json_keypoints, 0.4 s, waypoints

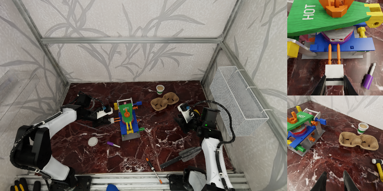R 282 -260 201, 67 55 -50, 64 -77 1, 30. L 316 138 118, 16 -69 -71, -98 -20 -2, 29. Camera -121 -72 892, 63 0 -78, -1 -100 0
{"right": {"points": [202.2, -325.4, 261.0, 266.5, -240.4, 200.5, 298.2, -278.7, 200.8]}, "left": {"points": [296.8, 220.6, 202.9, 291.6, 132.9, 117.6, 339.7, 142.8, 118.6]}}

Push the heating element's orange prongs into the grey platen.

{"right": {"points": [202.2, -325.4, 260.8, 266.2, -240.2, 200.4, 298.3, -278.7, 200.6]}, "left": {"points": [295.2, 220.4, 202.4, 302.0, 134.8, 118.1, 321.6, 138.7, 118.0]}}
